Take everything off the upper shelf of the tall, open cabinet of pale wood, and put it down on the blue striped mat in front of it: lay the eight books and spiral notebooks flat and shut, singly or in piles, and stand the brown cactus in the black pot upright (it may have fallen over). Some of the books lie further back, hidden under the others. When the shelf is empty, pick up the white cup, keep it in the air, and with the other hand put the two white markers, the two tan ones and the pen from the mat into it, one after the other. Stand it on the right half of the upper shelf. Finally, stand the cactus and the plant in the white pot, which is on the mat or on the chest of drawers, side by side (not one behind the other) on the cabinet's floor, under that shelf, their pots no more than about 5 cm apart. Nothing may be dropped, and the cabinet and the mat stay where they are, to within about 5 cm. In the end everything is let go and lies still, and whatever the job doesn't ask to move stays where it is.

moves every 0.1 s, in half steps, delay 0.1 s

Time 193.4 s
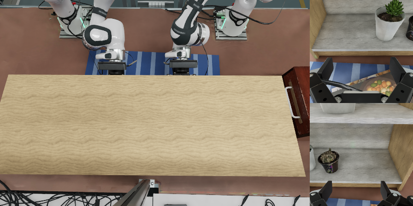C572 R449714325499548413400499501088e436639477 L527717330500547412400501501088e587602442

done
